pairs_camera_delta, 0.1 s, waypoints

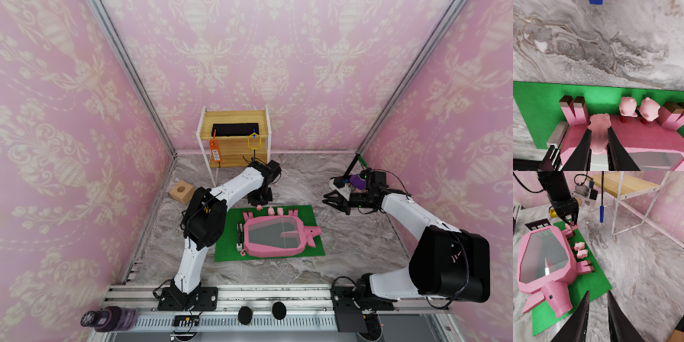R 290 117 735, -77 7 64, 43 -69 59, 25. L 11 148 798, -3 59 81, 99 -6 8, 18. Camera 797, 0 -63 -77

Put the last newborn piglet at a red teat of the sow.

R: position x=+0 y=+0 z=+0 rotation rx=+0.0 ry=+0.1 rz=+0.0 | L: position x=+13 y=+6 z=+6 rotation rx=-0.8 ry=+1.9 rz=+1.3 grip=-2
